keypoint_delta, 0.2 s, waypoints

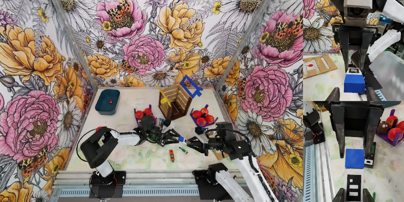R 209 665 266, -84 50 22, 33 14 93, 24. L 149 660 289, 94 1 -33, -32 -20 -93, 36. Camera 879, 1 77 64, 100 -1 0

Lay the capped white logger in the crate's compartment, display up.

R502506524502502511501500499 L480495491511505515503511528
